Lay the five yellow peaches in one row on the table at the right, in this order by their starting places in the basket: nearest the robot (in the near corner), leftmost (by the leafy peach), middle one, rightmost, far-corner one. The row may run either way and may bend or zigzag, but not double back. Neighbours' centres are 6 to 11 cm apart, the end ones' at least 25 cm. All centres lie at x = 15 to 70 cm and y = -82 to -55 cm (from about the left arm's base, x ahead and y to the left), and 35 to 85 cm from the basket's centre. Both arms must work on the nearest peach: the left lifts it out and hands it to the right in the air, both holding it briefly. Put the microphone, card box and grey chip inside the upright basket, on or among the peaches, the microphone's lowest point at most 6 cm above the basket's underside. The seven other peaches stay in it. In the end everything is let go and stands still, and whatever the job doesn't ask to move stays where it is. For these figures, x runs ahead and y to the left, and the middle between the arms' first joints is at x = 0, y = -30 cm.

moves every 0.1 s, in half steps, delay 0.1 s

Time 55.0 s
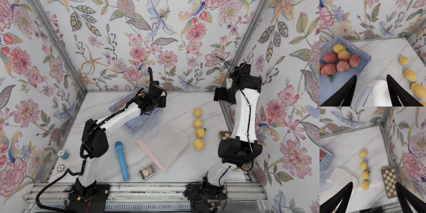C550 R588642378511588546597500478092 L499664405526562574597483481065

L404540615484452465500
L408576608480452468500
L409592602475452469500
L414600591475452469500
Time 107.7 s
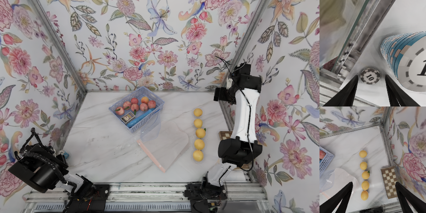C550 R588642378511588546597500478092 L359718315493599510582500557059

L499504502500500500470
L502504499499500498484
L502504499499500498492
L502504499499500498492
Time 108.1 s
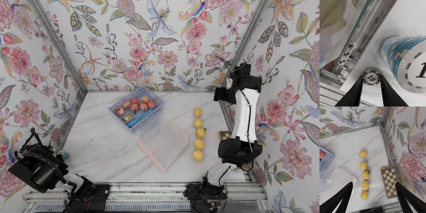C550 R588642378511588546597500478092 L359718315492599511582500557038

L502504499499500498492
L505484497
L507466498
L509432496
L509400498
L504386499
L512394495
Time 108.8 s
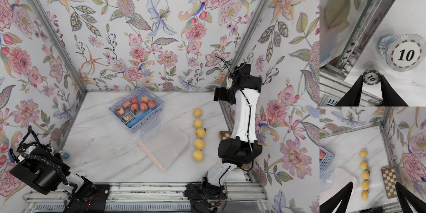C550 R588642378511588546597500478092 L359710315493599511582500557038

L521424489
L523442490497498495490
L519460492
L512468495
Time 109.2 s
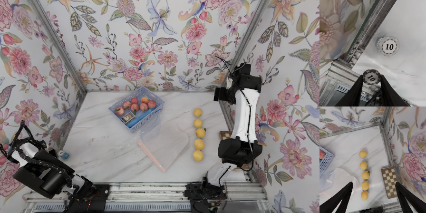C550 R588642378511588546597500478092 L360700314494599510581499558038

L504472499
L502472501
L499472502
L497472503
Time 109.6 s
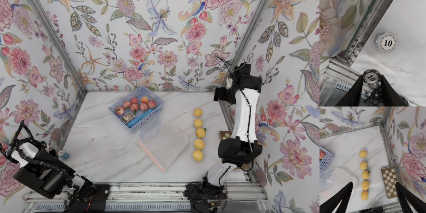C550 R588642378511588546597500478092 L361700314495599510581498558038

L497476503
L499486502
L502496499
hold
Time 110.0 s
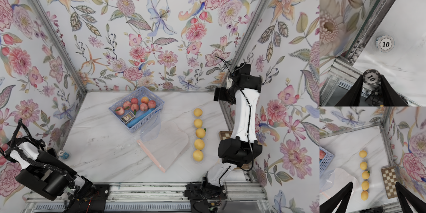C550 R588642378511588546597500478092 L360697314493599511581499558038

hold
hold
hold
L512490516500504500490
L527478530502508501490
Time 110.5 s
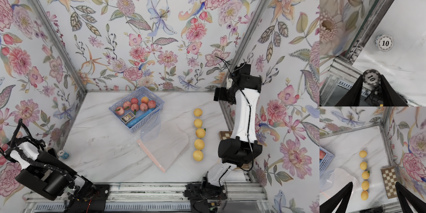C550 R588642378511588546597500478092 L361697315494599511582499558038

L557460560502514501490
L577446576504516501490
L596444591504518499490
L604450593502516499490
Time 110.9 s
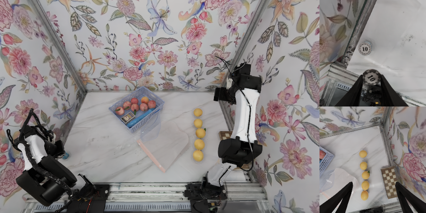C550 R588642378511588546597500478092 L372688328493599515590499544038

L608464594501512498490
L607474598499510498490
L602490601497508497490
L599498604498508499490
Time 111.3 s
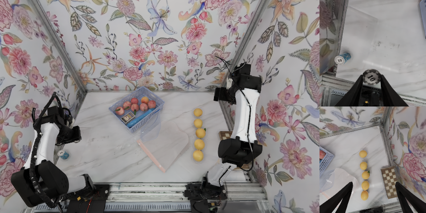C550 R588642378511588546597500478092 L392682346497598519596497529038

L598504608500508500490
L598504615503510503490
L596506622507512504490
L598508625507514504490
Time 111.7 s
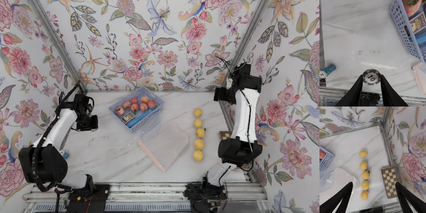C550 R588642378511588546597500478092 L409681361500598519598496519038

L598510625507514504490
L597512627507516504490
L599516625507518504490
L600520623507518504490
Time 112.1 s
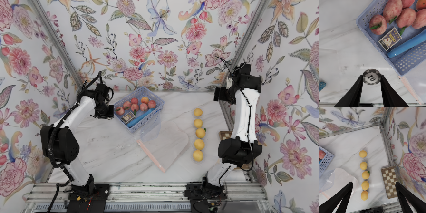C550 R588642378511588546597500478092 L427681382502597522600496507038

L589540608498518506490
L579560591492516508490
L545598555479510511490
L519630524467508514490
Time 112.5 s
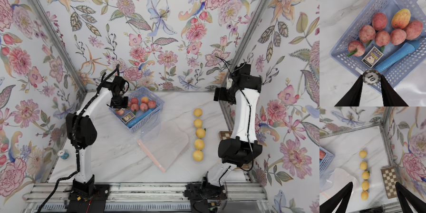C550 R588642378511588546597500478092 L444684401505597525600496496038

L496636499463504515490
L492628492467502514490
L488598491479502511490
L489572495488502507490
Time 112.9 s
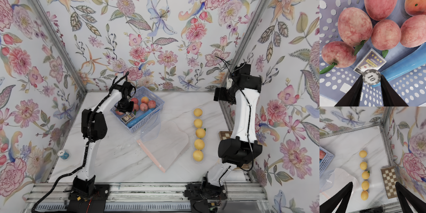C550 R588642378511588546597500478092 L447703402501599510600500495038

L488546497495502505490
L490538499495502505490
L490534497495502505490
L492528500497502505490
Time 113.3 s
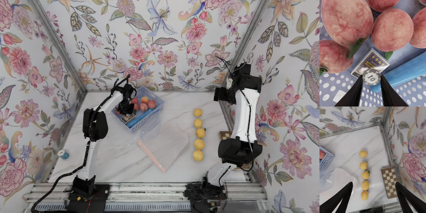C550 R588642378511588546597500478092 L447706402500600508600500495038

L492530500497502505490
L490530499497502505490
L490530497495502505490
L491526496495502505490
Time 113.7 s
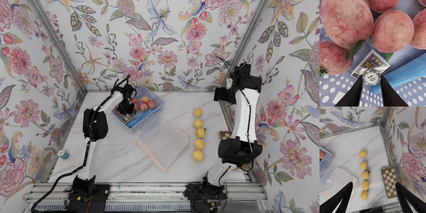C550 R588642378511588546597500478092 L446708402499600508600501494038

L495516497
L496504499
hold
L500496500
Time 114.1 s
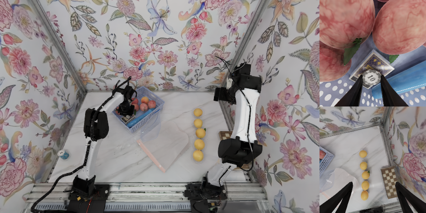C550 R588642378511588546597500478092 L446711402498600506600503493038

L502496501
L502496501
L500496500
L500496500
L500496500
L502496501
hold
L500496500501500498515
L500496500501500498515
L500496500501500498511
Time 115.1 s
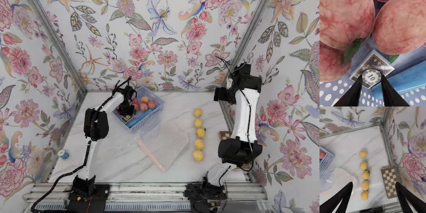C550 R588642378511588546597500478092 L446711402498600506600503493046

hold
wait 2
L502472501507500498500
L501448502511500497500
L501398502522500493500
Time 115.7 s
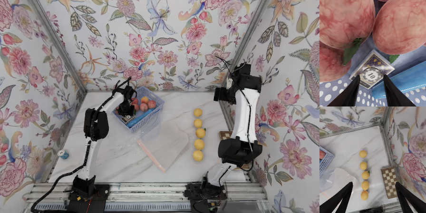C550 R588642378511588546597500478092 L446710401498600506600503493052

L504348507534500490500
L504318507543500486500
L504312507545500485500
L501342504540500488500
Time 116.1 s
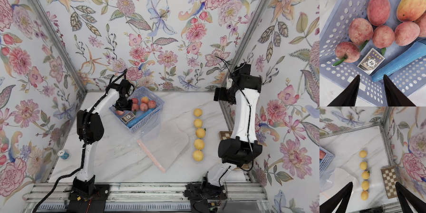C550 R588642378511588546597500478092 L446686402504597524600498493052

L501374504536500491500
L502412509527500493500
L503430511522500493500
L503452511516500496500
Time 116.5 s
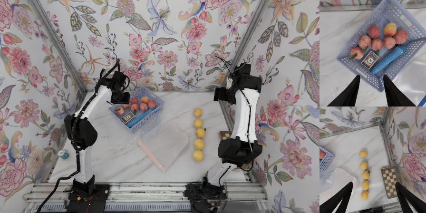C550 R588642378511588546597500478092 L446672402507593536600495493052

L503462511514500495500
L503464511513500497500
L502468509513500497500
L502468509513500497500
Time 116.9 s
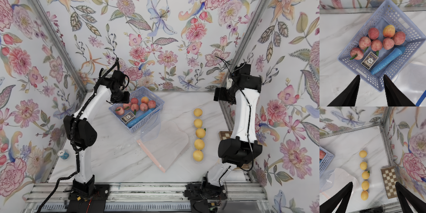C550 R588642378511588546597500478092 L446671402507593536600495493052

L502468509513500497500
L502474507509500498500
L501486504
L501498504
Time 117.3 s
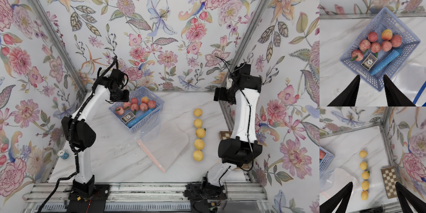C550 R588642378511588546597500478092 L446668403509591541600494492052

hold
hold
hold
L499504504
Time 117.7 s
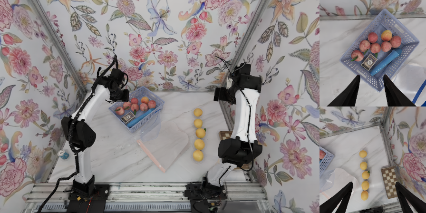C550 R588642378511588546597500478092 L447667403509590542600494492052

L499506502
L500508500
L500510500
L498512499
